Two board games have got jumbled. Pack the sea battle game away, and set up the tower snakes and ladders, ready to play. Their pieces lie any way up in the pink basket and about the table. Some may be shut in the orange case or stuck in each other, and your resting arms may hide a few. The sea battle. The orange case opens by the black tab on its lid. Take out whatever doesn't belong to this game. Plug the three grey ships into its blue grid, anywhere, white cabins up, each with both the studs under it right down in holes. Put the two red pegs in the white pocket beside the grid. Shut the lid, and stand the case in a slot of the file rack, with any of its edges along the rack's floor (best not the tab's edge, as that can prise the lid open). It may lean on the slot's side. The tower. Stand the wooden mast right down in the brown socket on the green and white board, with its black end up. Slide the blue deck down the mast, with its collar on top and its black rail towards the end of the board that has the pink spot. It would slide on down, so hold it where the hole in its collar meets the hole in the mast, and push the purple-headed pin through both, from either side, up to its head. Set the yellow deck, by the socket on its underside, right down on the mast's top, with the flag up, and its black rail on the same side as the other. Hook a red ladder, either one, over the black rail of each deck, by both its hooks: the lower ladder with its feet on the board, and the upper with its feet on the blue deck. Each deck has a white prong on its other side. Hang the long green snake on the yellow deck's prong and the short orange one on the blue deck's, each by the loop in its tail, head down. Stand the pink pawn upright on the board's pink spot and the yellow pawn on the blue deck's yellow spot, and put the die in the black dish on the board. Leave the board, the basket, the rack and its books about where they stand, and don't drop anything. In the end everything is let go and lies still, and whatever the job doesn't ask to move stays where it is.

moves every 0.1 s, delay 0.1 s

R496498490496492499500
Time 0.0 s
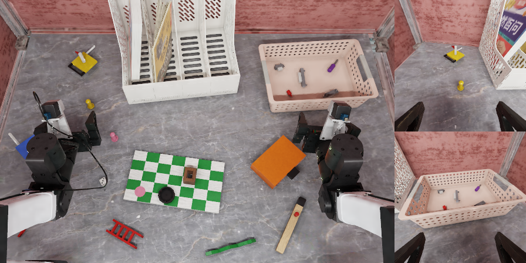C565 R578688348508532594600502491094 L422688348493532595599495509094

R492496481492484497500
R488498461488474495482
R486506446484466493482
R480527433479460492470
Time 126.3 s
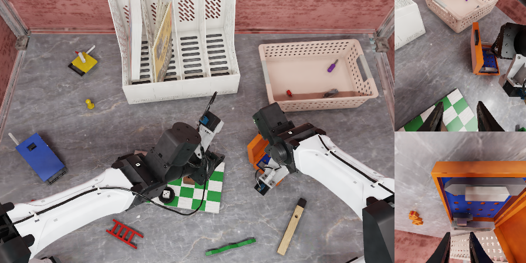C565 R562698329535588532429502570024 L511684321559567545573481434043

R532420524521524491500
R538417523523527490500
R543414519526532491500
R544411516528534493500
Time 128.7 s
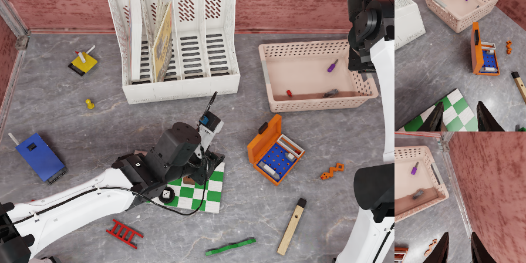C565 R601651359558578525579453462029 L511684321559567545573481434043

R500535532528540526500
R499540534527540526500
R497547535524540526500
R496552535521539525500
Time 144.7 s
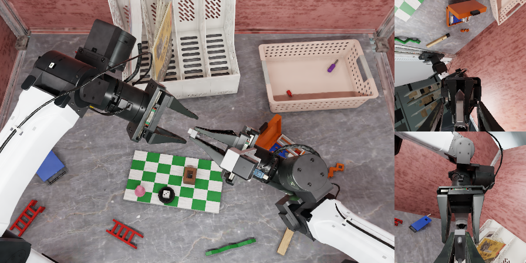C565 R499633311410474534542452577012 L498638314583554486545451574043

L501503500
L501503501
L500502501
L500502500
L501502500
L501502500
L500502500
L500502500
L501502500
L501502500
L500502500499501500460
L500502500499501500460
L500501500499501500477
L500499499500500500493
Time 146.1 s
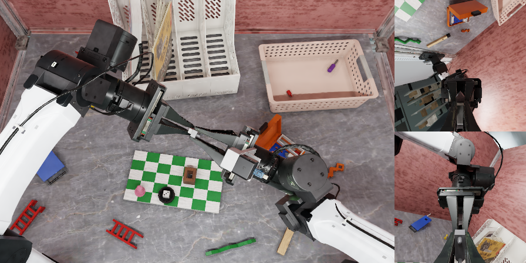C565 R499633311410474534543452577012 L498638314583554485546451575008

L500499499500500500493
L500499499500500500493
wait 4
R500499499500499500534
R500499499500499500534
R500499499500499500526
hold
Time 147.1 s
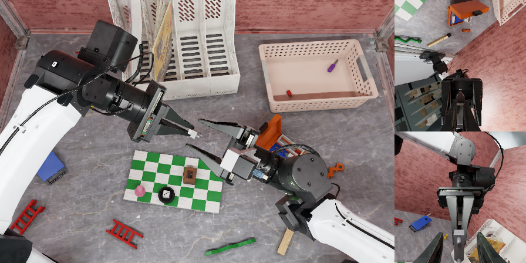C565 R499633311409475534542451577045 L498639314582555484546452575008

hold
hold
hold
hold
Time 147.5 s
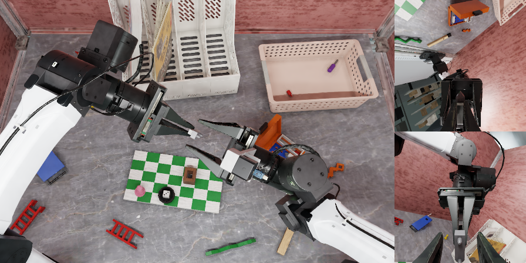C565 R499633310409475533541452577045 L498639314582555484546452575008

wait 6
R514504496
R527510492499500499500
R545519495491506498500
R555524501484511496500
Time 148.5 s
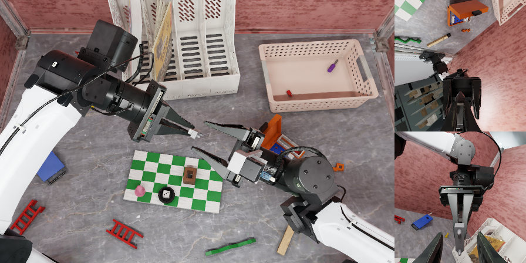C565 R506635309410475535543452577045 L498638314582554484546452575008

R561530515475516494500 L508502502509506504493
R563539527468520492500 L517506504518512508493
R562551538461522491500 L531517508527519513493
R561558541457522491500 L538533511532523517493
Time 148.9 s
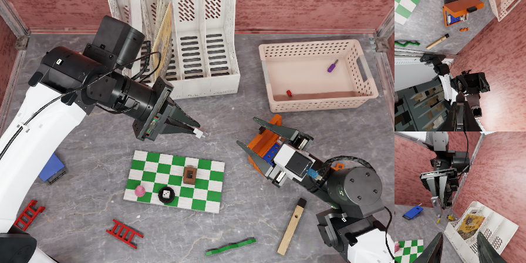C565 R528637316420486559559464572045 L504636314580558485554443562008

R560555542457521492494 L541549514535524521493
R561549540459521493494 L542556516537524522493
R560548539460521494494 L542558518540524522493
R560550537460521493500 L543558521542524521493
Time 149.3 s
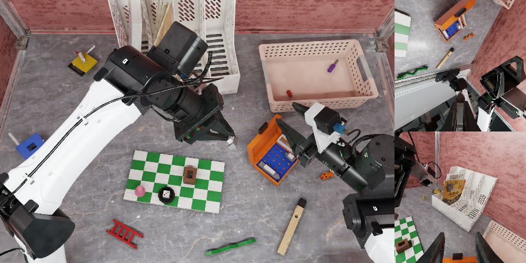C565 R549648331439516577576487563039 L521650315564575486576440525008

R560549536461522493495 L544559525543525519493
R562548535462523492500 L546560528544525519493
R563548533463524492495 L547561530545525518493
R564548532463524491500 L548561530545525518493
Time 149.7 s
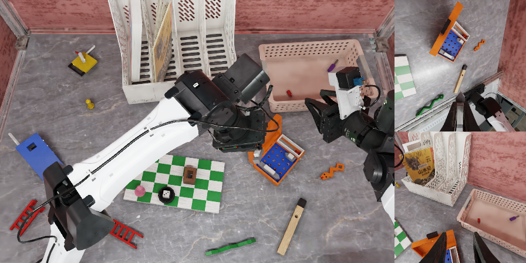C565 R568658346460548578589503545033 L537669317549587500586452481008

R565549530462525491500 L547561530545525518493
R565549529462525491500 L547561531545525517493
R563550526461526491500 L537557529541522515493
R561552522461526491500 L529553527536519514493
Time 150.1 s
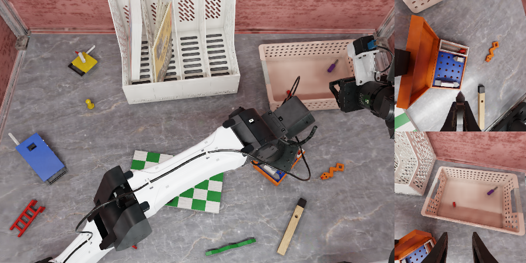C565 R587669362483574565598506520032 L552690319538590521580479444008

R552549514464524492500 L516537524527512509493
R544547506468522494500 L507527522518506506493
R527535492476515496500 L500523517512502504493
R515523485484509498500 L499522514508500503493
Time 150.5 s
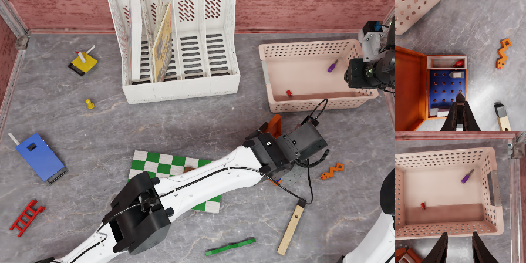C565 R601680372500590544600501498032 L557697322537587532574494433008

R507514482489505499500 L497521512506499503493
R505508488493503499500 L497514511505499503493
R505506492495502499500 L497511510505499503493
R504506494496501499500 L496511510505499503493
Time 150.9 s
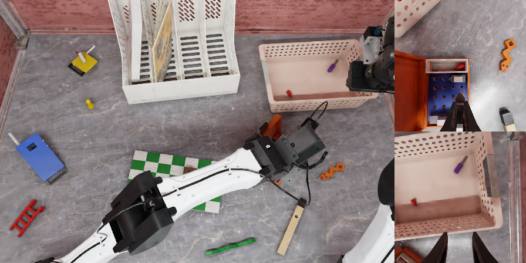C565 R601682368502592538600500494032 L558700322538586533573495432008

R503505495497500500500 L496511509504498504493
R502505497 L495512509504498504493
R502505498 L495510508503499504493
R500504500 L497507506502499502493
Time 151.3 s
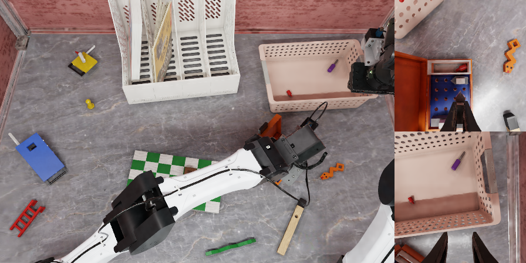C565 R602683367502593536600500493032 L557702323535586536574498432008

R499503501 L498503504
R499501501 L499500503
L499501502
hold
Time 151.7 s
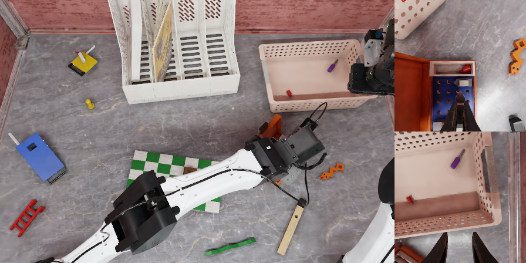C565 R602684367502594535600500493032 L557702324535586537574499433008

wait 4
L500501498
hold
hold
hold
L500502499
L500503500
L500504501
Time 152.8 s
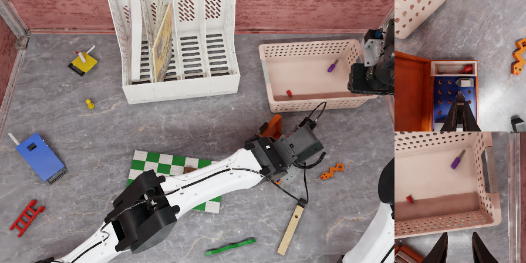C565 R602684367502594535600500494032 L556703325534586537574500433008

L501503501
L501503501
L500502501
hold
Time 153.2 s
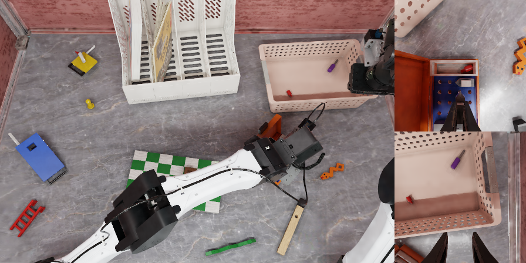C565 R602684367502594535600500494032 L556704325534586537574500433008

hold
hold
hold
hold
hold
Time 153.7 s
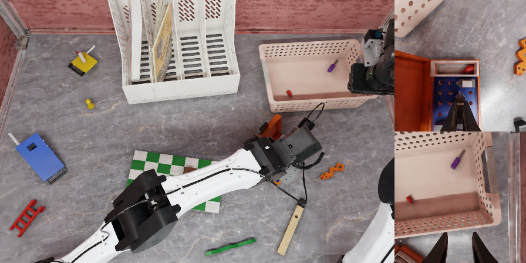C565 R602684367502594535600500494032 L556704325534586537574500433008

hold
L501501500
L501501501
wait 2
L501498501
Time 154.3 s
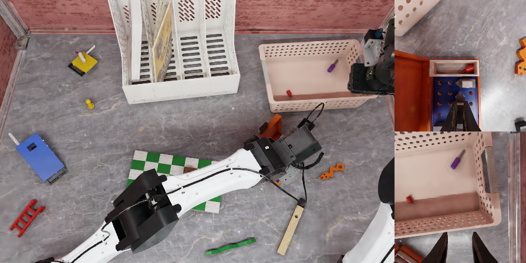C565 R602684367502594535600500494032 L556705325534587537574499433008

L501497501
L501497501
L501497501
L501497501
L501497501
L501497501
L501497501
L502497500
L502497500
hold
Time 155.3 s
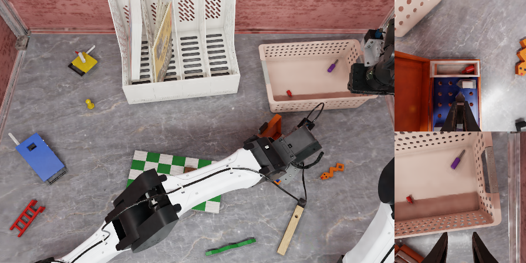C565 R602684367502594535600500494032 L556704325535586537574499433008

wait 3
L500503499
L500504499
L500506499
L499507499
L499507499
L499508499
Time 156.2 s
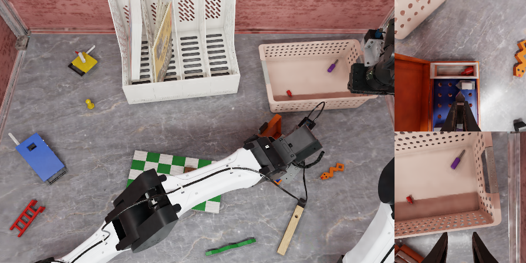C565 R602684367502594535600500494032 L557704326535586537574499433008

L498508498
L497508498
L497508498
L497509498
L497508498
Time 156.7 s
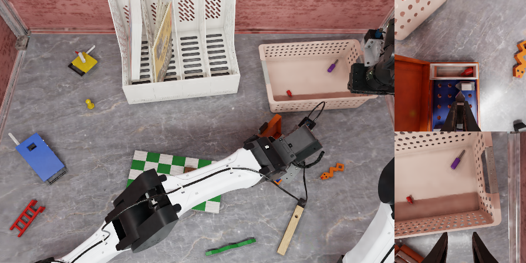C565 R602684367502593535600500494032 L557705325535586537574499433008

L499505499
L500502499
hold
hold
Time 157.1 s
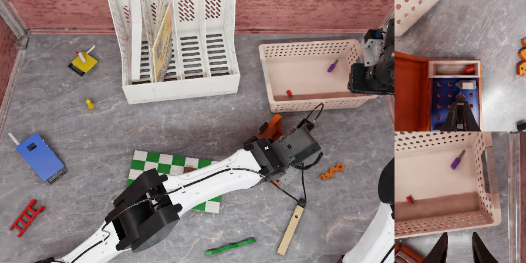C565 R602684367502593535600500494032 L556706325535586537574499433008

L500503499501500500493
L500506499
L500506500
L499502500
L499502500
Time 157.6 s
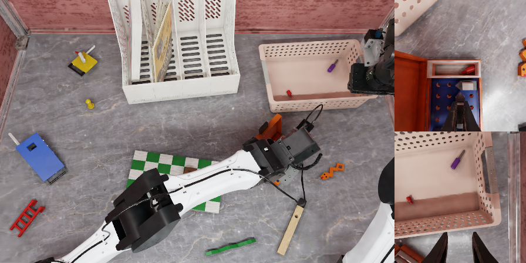C565 R602684367502593535600500494032 L557707325535586537574499433008

L499502499
L498502499
L498502499
L498502500
L498502499
L497502499
L498502500
L497502500
L497502499
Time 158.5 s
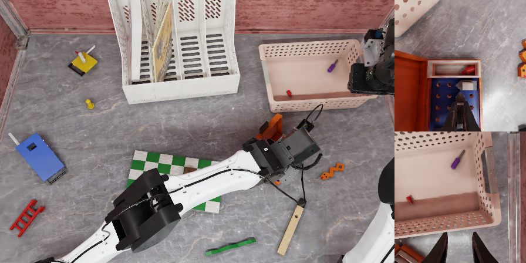C565 R602684367502593535600500494032 L557707326536585538574499433008

L497502499
L497502499500500501515
L497502499500500501515
L498502499500500501512
L503493502
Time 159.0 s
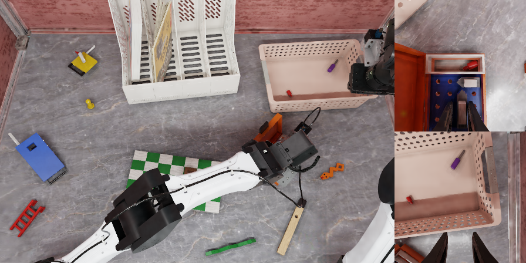C565 R602684367502593535600500494032 L555710325533587537574500433020

L504490503
L504491503
L504491503
L504491503
L504492502
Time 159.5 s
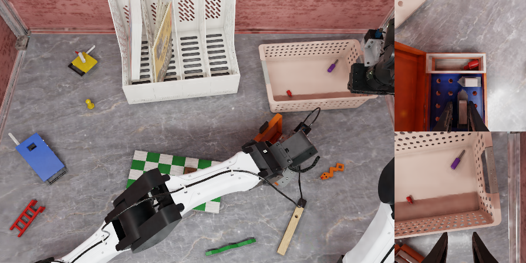C565 R602684367502593535600500494032 L556709325534586538574500433020

L502495501
L501497500
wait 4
R483497504496496499500 L496486496
R465494508493491499500 L492473492500500501500
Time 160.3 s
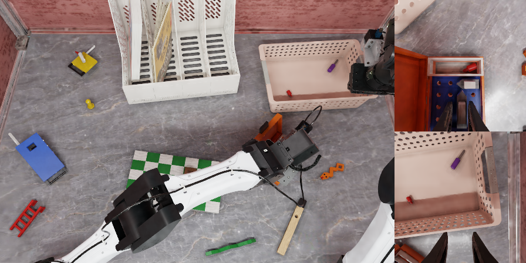C565 R602683368502593535600500494032 L556708325534586538574500433020

R444507513489486499500 L489454493
R427525510484483500500 L488436496500499500500
R428546505481483500500 L481420504500498499500
R436557502481485499500 L471415510500496499500
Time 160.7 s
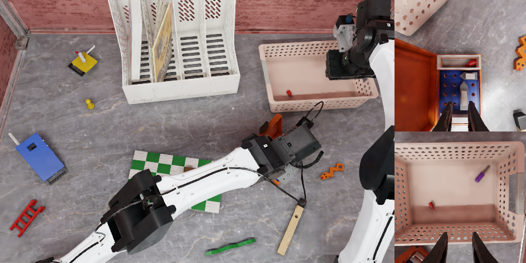C565 R581685377498595530599499511032 L554695325534586538574500433020

R454556499483488498500 L452424512498495502500
R467550500487490498500 L438435516497495504500
R484531497491494498500 L427449515496495505500
R494515493494497499500 L425457512496496504500
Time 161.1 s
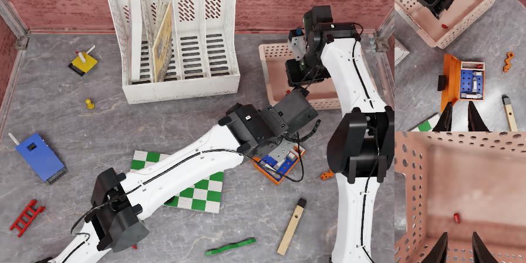C565 R567702380496598518597500523032 L540672332531586541579501438020

R500504492496499499500 L423468506495496504500
R501500493497499499500 L422477503495497503500
R501500493497499499500 L422489499495497502500
R501500494497499499500 L421497496495497501500
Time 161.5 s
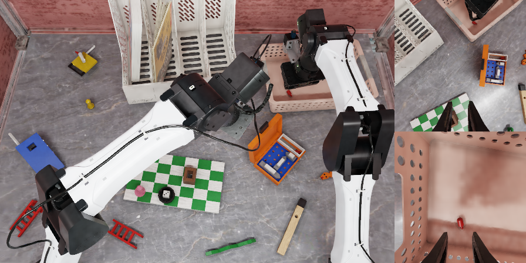C565 R567702379496598517597500523032 L513662336524588541583503444020

R501500495 L426505493496497500500
R501501496 L432510492498497498500
R501503497 L445516492499498497500
R500504497 L456519492499498497500
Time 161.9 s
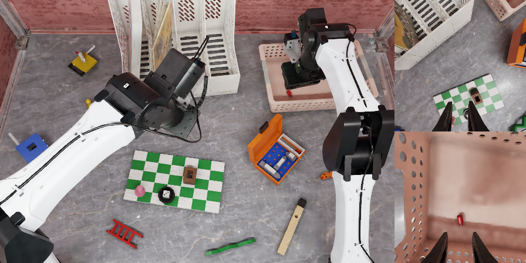C565 R567701378497599516597500524032 L486665333517591538587504451020

R500504498 L479512497500500496500
R500503499 L495506499501502496500
R500503499 L505500501501502496500
R500503499 L505500499501502496500
